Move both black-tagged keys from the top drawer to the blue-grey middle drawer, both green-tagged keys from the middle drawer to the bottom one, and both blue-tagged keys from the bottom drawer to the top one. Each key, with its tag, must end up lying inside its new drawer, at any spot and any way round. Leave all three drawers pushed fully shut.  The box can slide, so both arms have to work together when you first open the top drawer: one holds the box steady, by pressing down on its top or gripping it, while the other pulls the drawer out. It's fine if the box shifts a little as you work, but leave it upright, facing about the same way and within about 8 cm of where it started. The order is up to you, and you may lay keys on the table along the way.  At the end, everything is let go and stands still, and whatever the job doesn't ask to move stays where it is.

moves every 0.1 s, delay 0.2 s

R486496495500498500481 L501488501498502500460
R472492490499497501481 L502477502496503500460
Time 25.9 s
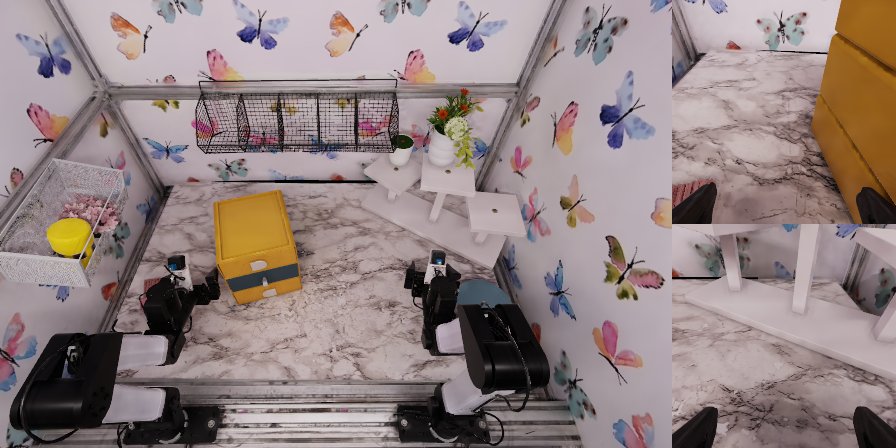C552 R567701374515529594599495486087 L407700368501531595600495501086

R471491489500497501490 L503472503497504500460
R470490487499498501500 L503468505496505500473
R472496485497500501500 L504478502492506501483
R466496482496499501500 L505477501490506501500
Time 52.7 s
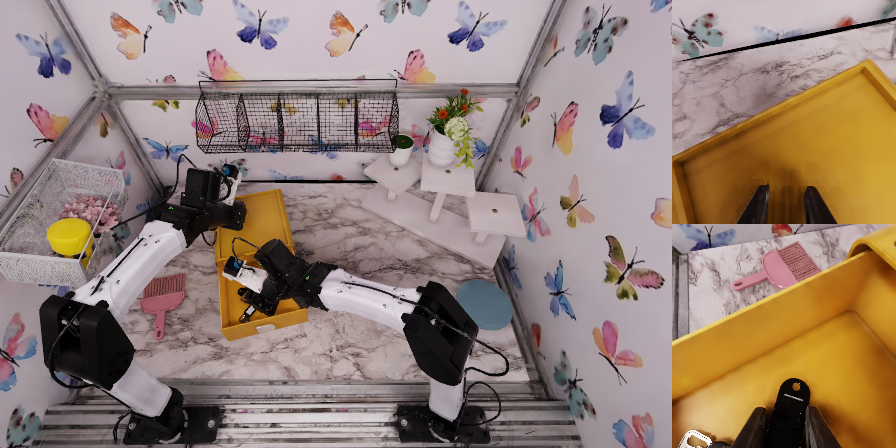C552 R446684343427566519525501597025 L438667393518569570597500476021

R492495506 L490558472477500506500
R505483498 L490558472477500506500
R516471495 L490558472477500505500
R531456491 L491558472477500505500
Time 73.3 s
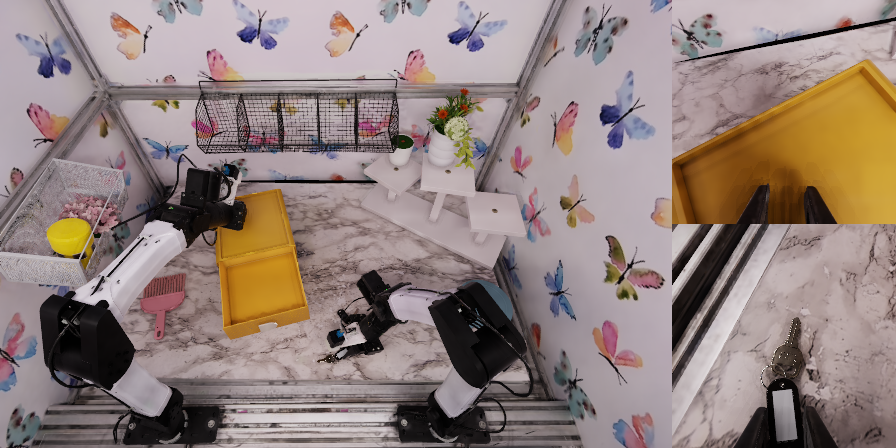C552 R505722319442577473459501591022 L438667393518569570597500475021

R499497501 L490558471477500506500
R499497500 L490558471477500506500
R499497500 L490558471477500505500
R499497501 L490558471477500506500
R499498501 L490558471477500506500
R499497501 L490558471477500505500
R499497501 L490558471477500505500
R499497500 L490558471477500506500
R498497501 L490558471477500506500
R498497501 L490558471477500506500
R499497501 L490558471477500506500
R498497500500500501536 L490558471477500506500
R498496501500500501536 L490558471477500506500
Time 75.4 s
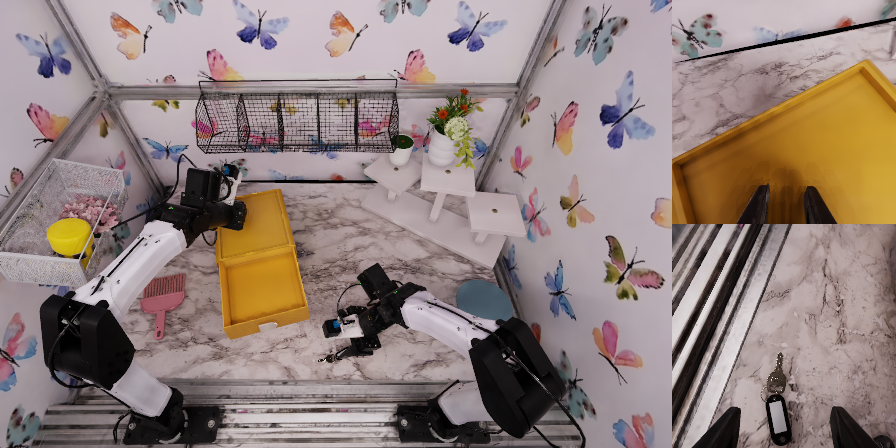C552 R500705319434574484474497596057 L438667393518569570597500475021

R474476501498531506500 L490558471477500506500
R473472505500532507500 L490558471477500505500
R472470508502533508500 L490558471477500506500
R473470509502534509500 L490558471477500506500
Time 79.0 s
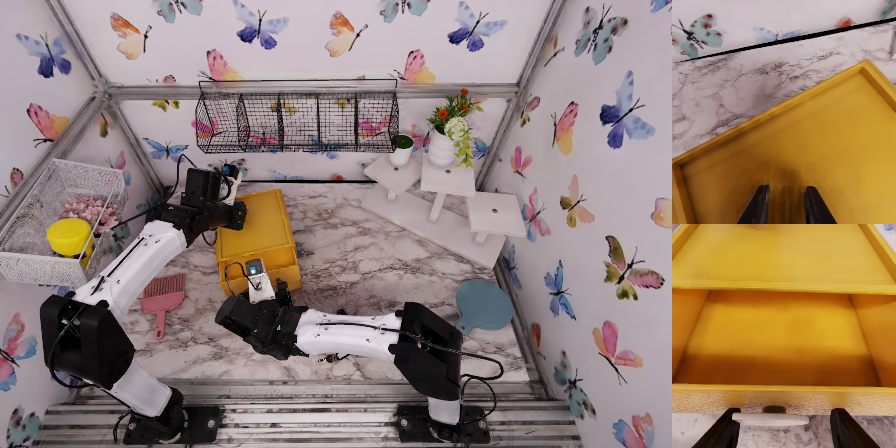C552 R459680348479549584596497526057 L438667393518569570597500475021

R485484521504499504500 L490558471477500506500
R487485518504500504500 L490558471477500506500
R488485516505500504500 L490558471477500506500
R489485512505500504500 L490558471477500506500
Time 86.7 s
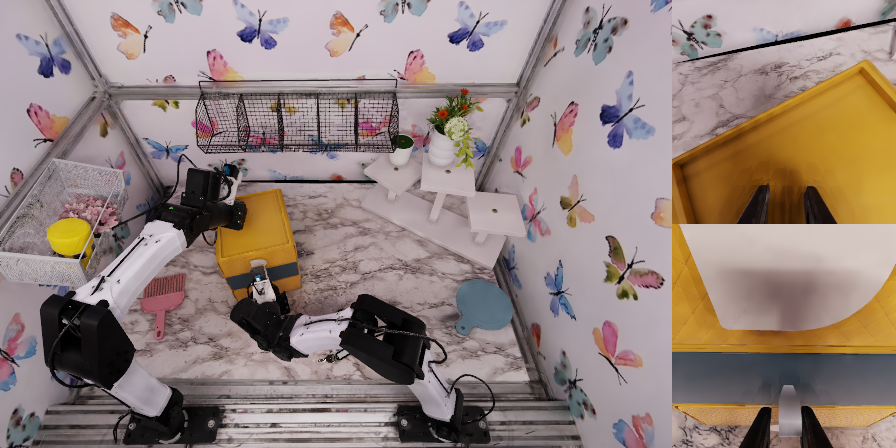C552 R454700358475539589596500527016 L438667394518569570597500475021

R500501500500500500494 L490558470477500506500
R500501499500500500495 L490558470477500506500
R500501500500500500495 L490558470477500506500
R503501489500500500505 L490558470477500506500
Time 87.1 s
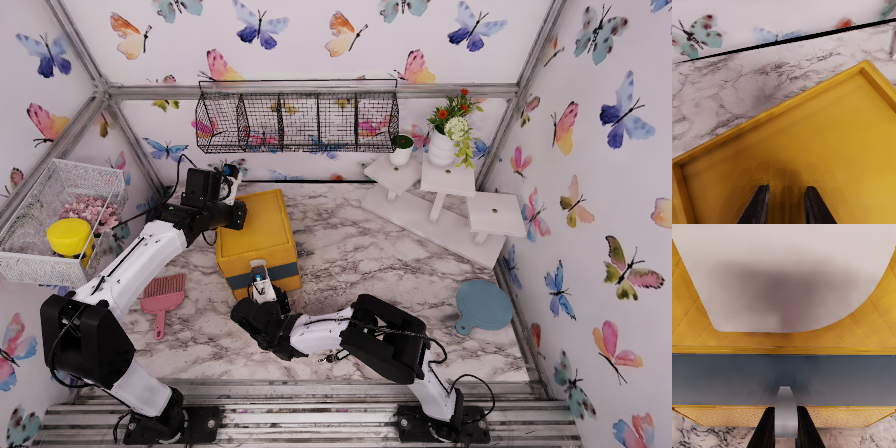C552 R454700358476539589596499526011 L438667394518569570597500475021

R506501479 L490558470477500506500
R511502466 L490558470477500506500
R514502453 L490558470477500506500
R514502458 L490558471477500505500
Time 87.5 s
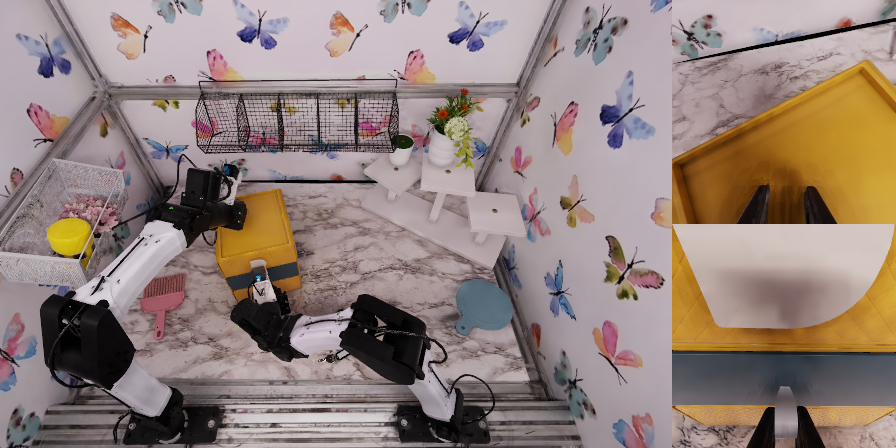C552 R454700358476538589596499526011 L438667393518569570597500475021

R514502457 L490558471477500505500
R515503456 L490558471477500505500
R514503459 L490558471477500505500
R515503457 L490558471477500505500
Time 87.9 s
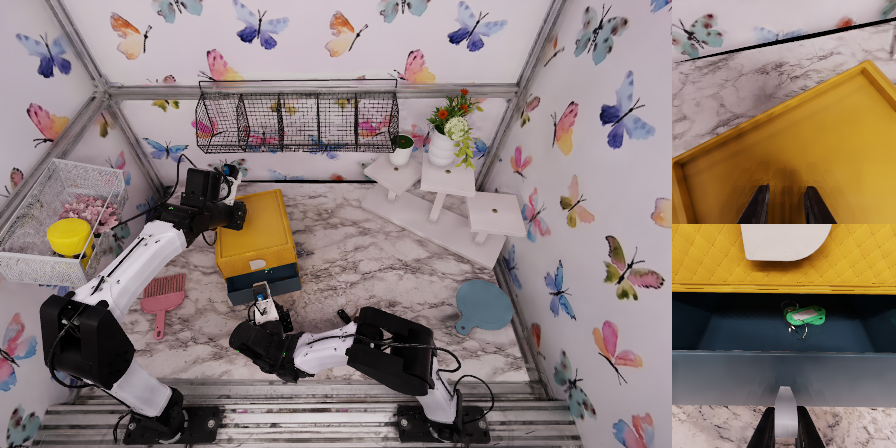C552 R457700345476537590597499526011 L438667393518569570597500476021

R516503458 L490558471477500505500
R516503460 L490558471477500505500
R516503464 L490558471477500506500
R515503469 L490558471477500506500
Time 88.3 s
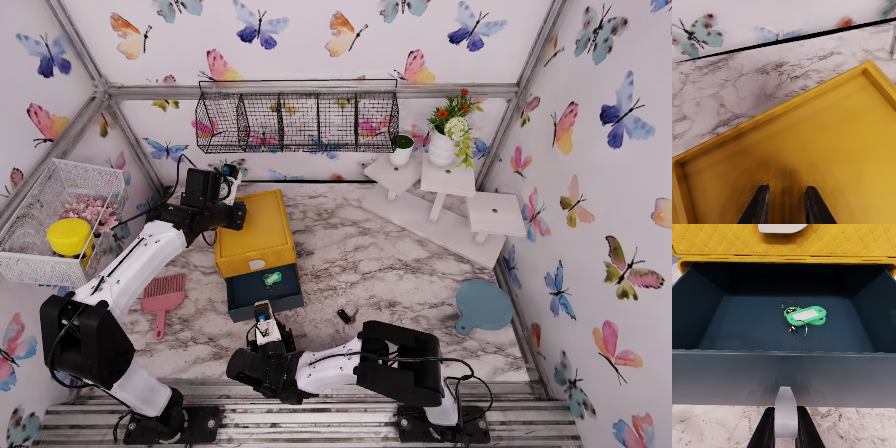C552 R460700334476537590597499526011 L438667393518569570597500476021

R514503473 L490558471477500505500
R514503476 L490558471477500505500
R513503480 L490558471477500505500
R512503483 L490558471477500505500
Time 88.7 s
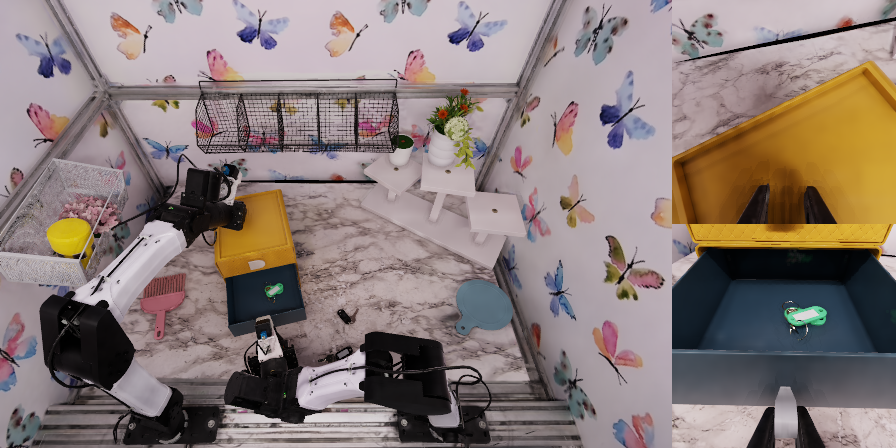C552 R462700326476536590597499526011 L438667393518569570597500476021

R511503485 L490558471477500505500
R511503485 L490558471477500505500
R511503485 L490558471477500505500
R511503486 L490558471477500505500
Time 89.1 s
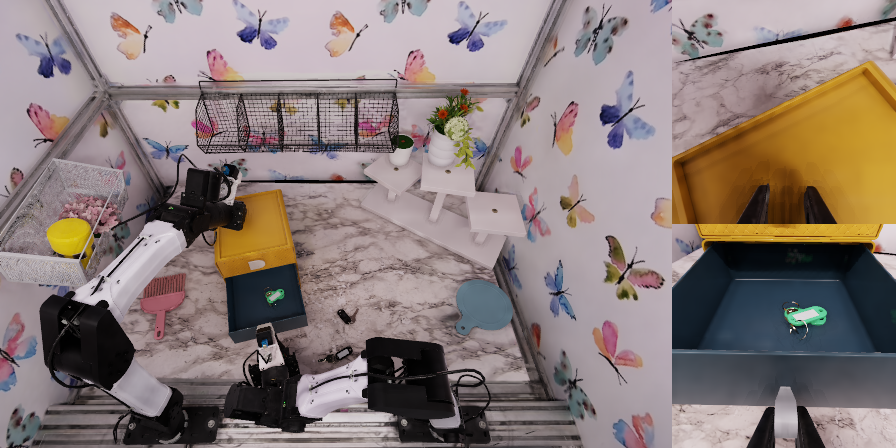C552 R463700323476536590597500526011 L438667393518569570597500476021

R510503489 L490558471477500506500
R510503492 L490558471477500506500
R509503494 L490558471477500505500
R509503495 L490558471477500505500
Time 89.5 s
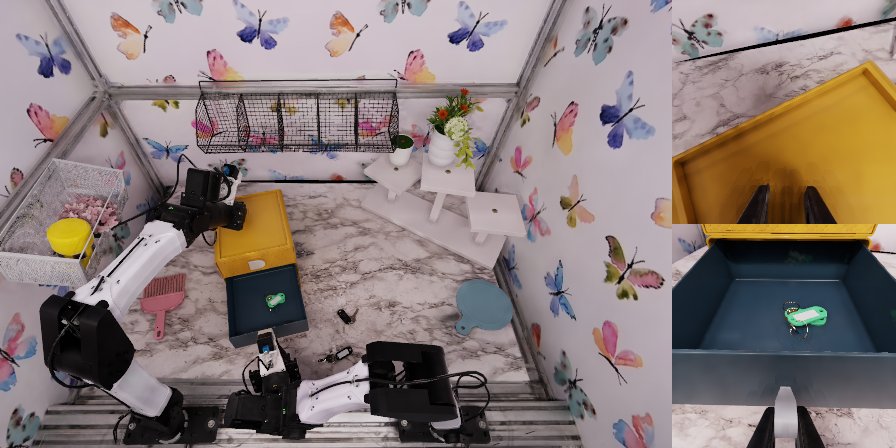C552 R463700320476536590597500526011 L438667393518569570597500476021

R509503496 L490558471477500505500
R509503496 L490558471477500505500
R509503496 L490558471477500505500
R509503496 L490558471477500505500
R509503496 L490558471477500505500
R508503497 L490558471477500505500
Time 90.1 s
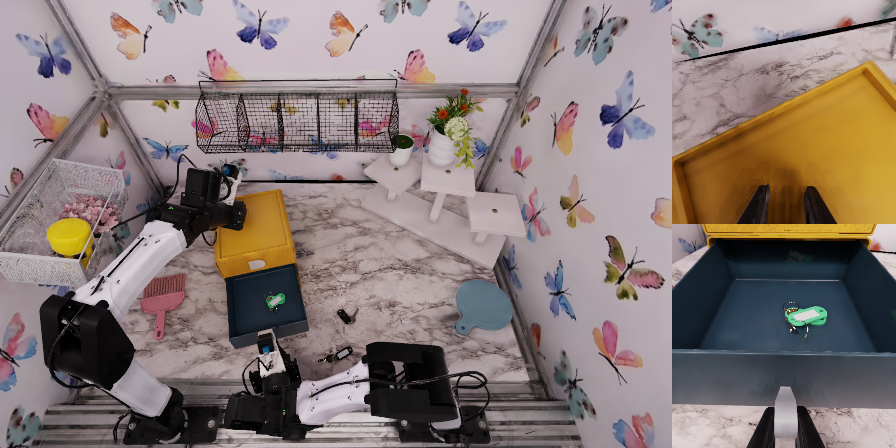C552 R463700319476536590597500526011 L438667393518569570597500476021

R508503499 L490558471477500506500
R507503500 L490558471477500506500
R507503501 L490558471477500505500
R507503501 L490558471477500505500
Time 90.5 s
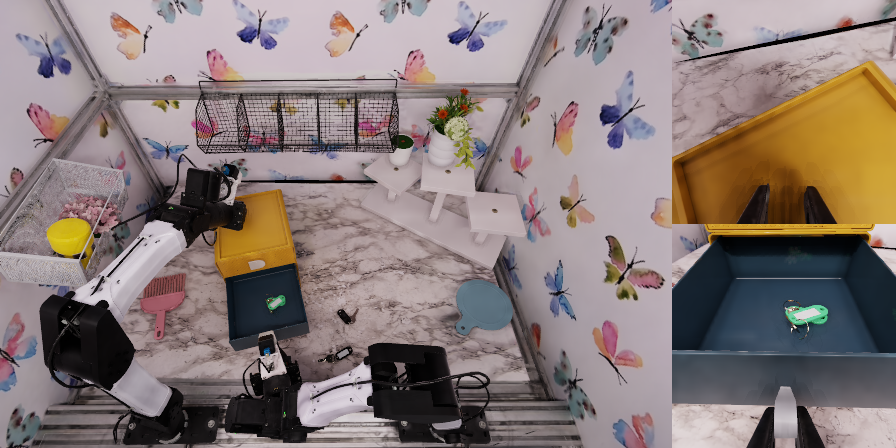C552 R464700318475537589596501527011 L438667393518569570597500476021

R507503502 L490558471477500505500
R507503502 L490558471477500505500
R507503502 L490558471477500505500
R506503502 L490558471477500505500
R507503502 L490558471477500505500
R506503502 L490558471477500506500
R506503502 L490558471477500506500
R506503502 L490558471477500505500
R506503502 L491558471477500505500
R506503501500501497535 L491558471477500505500
R506503500500501497535 L490558471477500505500
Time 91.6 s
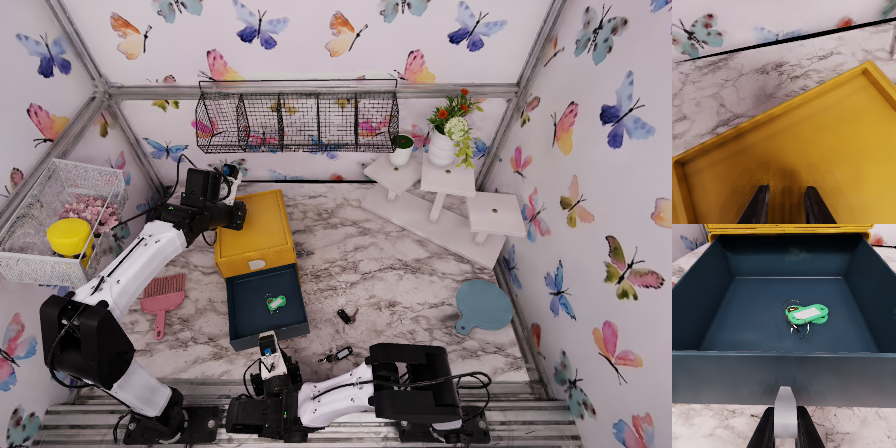C552 R464700318475538589596501527011 L438667393518569570597500476021

R504491501498495497519 L490558471477500505500
R500479501496489498500 L490558471477500505500
R498465500494483497500 L490558471477500505500
R492454499493478499500 L490558471477500505500
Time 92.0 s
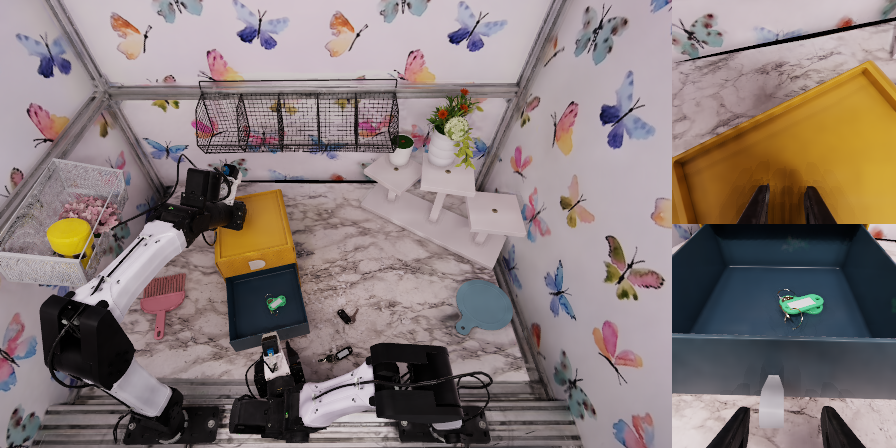C552 R467702317475542587596499528045 L438667393518569570597500476021

R490456501493476497500 L490558471477500505500
R490464501493473494500 L490558471477500506500
R490475502493472491500 L490558471477500506500
R491481503493471489500 L490558471477500505500
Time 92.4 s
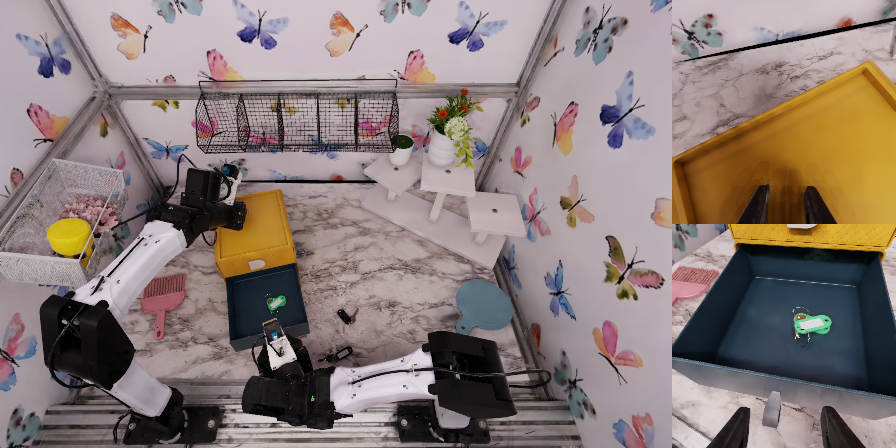C552 R467689317459550577589504545045 L438667393518569570597500476021

R491484504494470489500 L490558471477500505500
R489482505494469490500 L490558471477500505500
R487481507495468492500 L490558471477500505500
R486481508496468493500 L490558471477500505500
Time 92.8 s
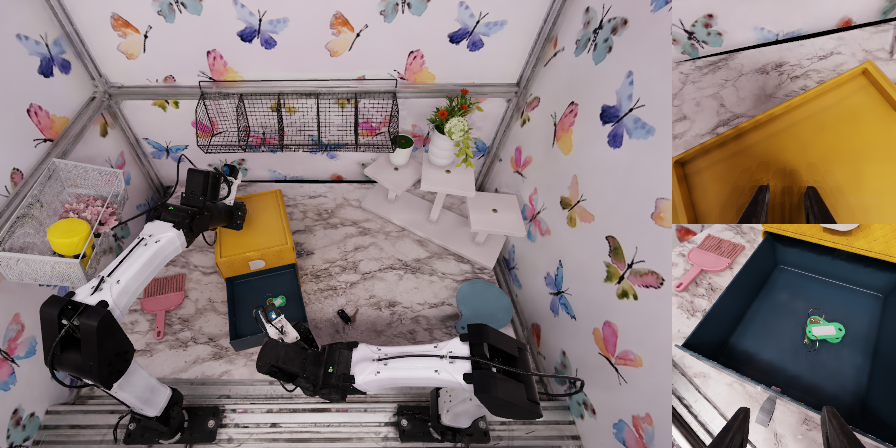C552 R468686319450563559577501564045 L438667393518569570597500476021

R486484508497467493500 L490558471477500505500
R487486508497467493500 L490558471477500505500
R487490509498467492500 L490558471477500506500
R488495510498467490500 L490558471477500506500
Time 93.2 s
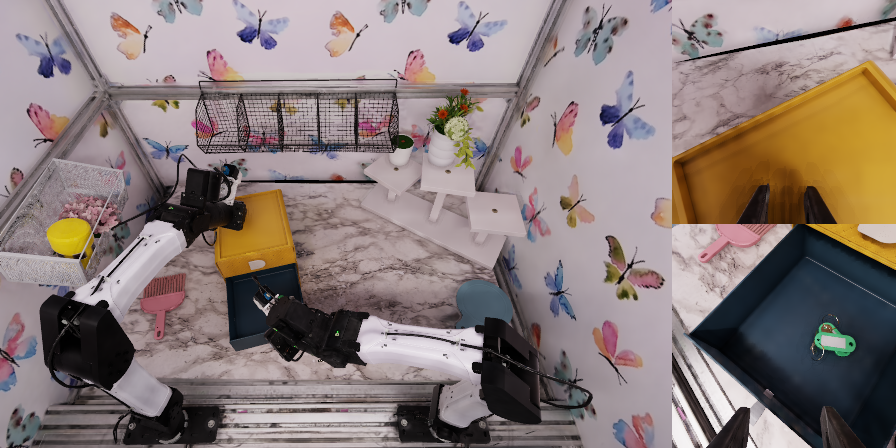C552 R467684324443572540559503580045 L438667393518569570597500476021

R489497510499466490500 L490558471477500505500
R490496510499466490500 L490558471477500505500
R492496511500466490500 L490558471477500505500
R494497511500466490500 L490558471477500505500
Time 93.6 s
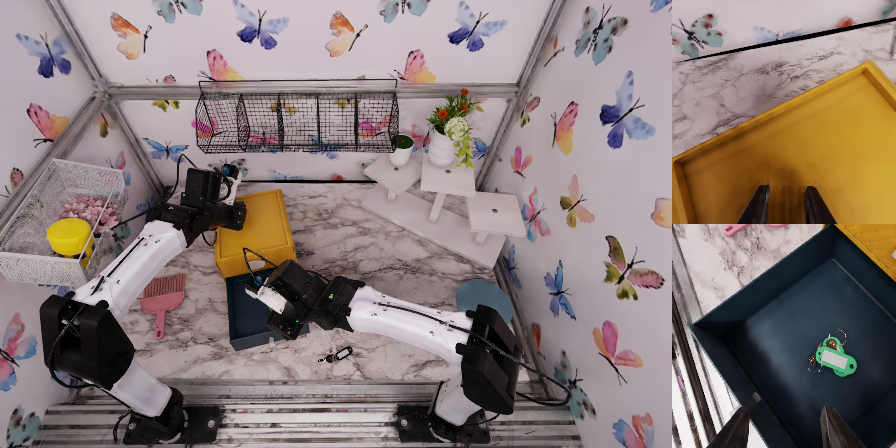C552 R466683329443580521538503593045 L438667393518569570597500476021

R496499511501467490500 L490558471477500505500
R498501511501467489500 L490558471477500505500
R498503511502467489500 L490558471477500505500
R499505512502467489500 L490558471477500506500
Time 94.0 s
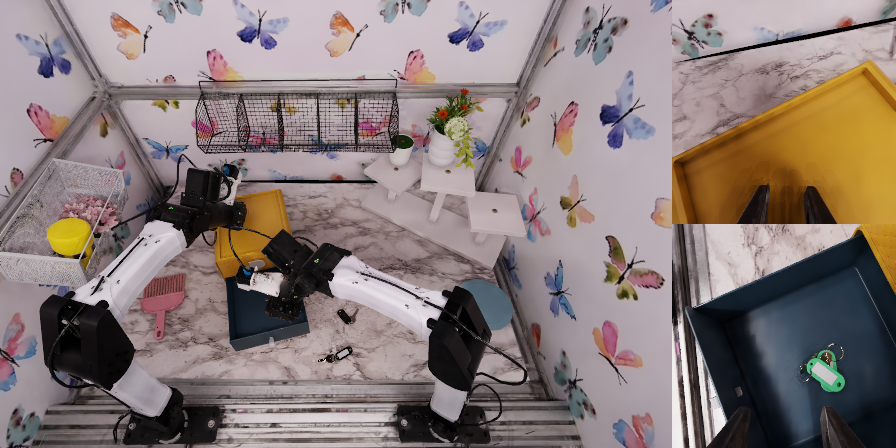C552 R464682334450586504513503599045 L438667393518569570597500476021

R501512513502467489500 L490558471477500506500
R502517515503468489500 L490558471477500505500
R503525514502473491500 L490558471477500505500
R503528511501480494500 L490558471477500505500
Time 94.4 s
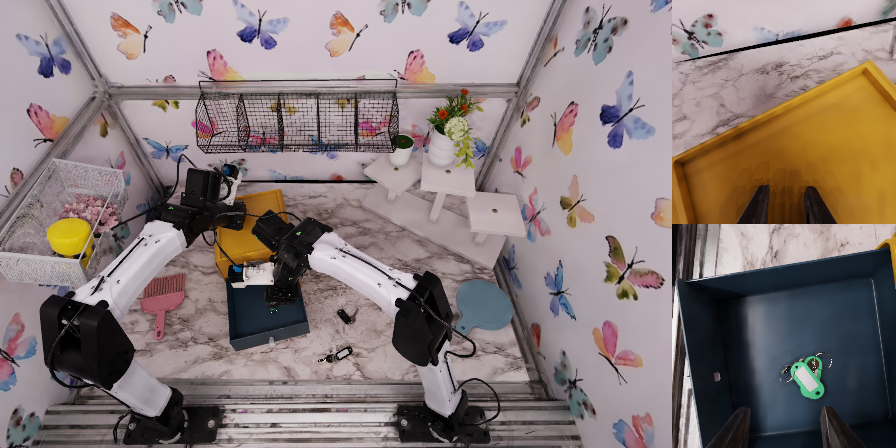C552 R462683340460591493487501599045 L438667393518569570597500476021

R502527508501485496500 L490558471477500505500
R499522509502488499500 L490558471477500505500
R497518510503490500500 L490558471477500505500
R496518510502493501500 L490558471477500505500
